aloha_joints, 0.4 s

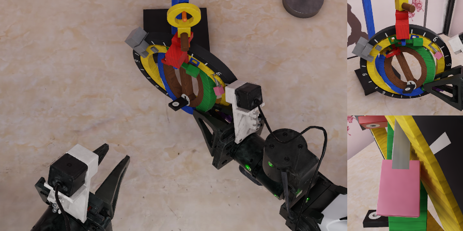R joints 42 73 21 39 -1 17, 277 -58 178, 73 65 -22, 59 -75 -29, 27. L joints -86 42 39 -13 -54 -13, 153 81 305, 85 -50 -16, -50 -86 0, 28. Camera -6 -1 845, 39 0 -92, 0 -100 0
[-1.495, 0.729, 0.676, -0.226, -0.938, -0.224, 0.30, 0.735, 1.269, 0.359, 0.685, -0.012, 0.299, 0.29]

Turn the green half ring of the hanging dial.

[-1.495, 0.729, 0.676, -0.226, -0.938, -0.224, 0.30, 0.729, 1.048, 0.289, 0.510, -0.015, 0.297, 0.29]
